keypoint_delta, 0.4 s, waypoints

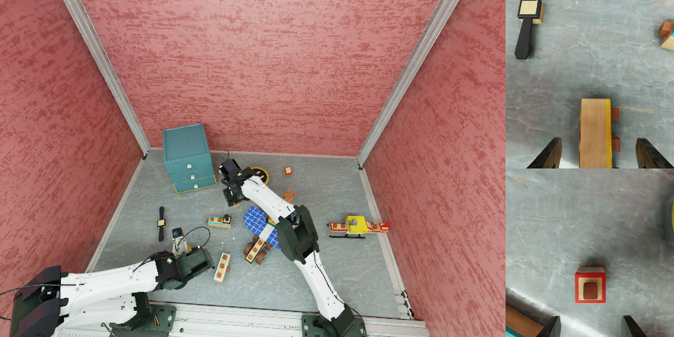R -66 818 510, -15 94 30, 90 0 44, 50. L -234 825 279, -16 77 62, 97 0 25, 61. Camera 896, 1 77 64, 100 -1 0

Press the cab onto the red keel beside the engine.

R497524506504500502496500498 L500500500504500501496500499
